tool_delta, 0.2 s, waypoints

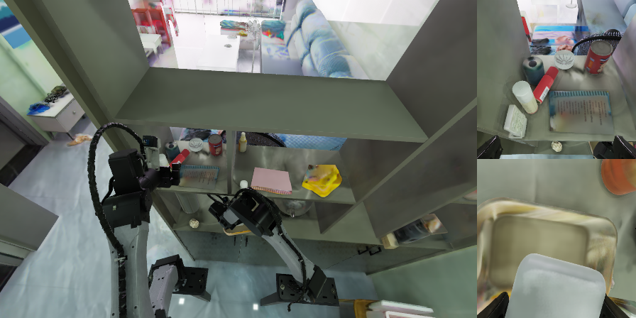R 18 991 389, 22 87 43, 89 -36 27, 73. L -223 508 370, 4 52 85, 100 0 -5, 93. Camera 1127, 2 79 62, 100 -3 0

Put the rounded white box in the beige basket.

R517512501519511498469 L500500500
